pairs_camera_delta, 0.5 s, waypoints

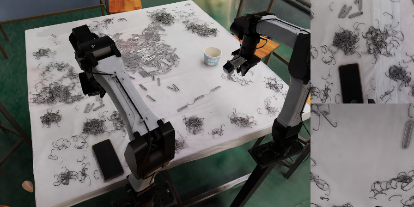R 375 -136 1048, 6 66 75, -55 -61 58, 24. L -170 -44 757, -15 26 95, 94 -25 22, 12. Camera 847, 0 -67 -74

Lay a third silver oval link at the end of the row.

R: position x=+2 y=-2 z=-6 rotation rx=+0.7 ry=-0.2 rz=-0.2 grip=-1 | L: position x=+0 y=+0 z=+0 grip=+1
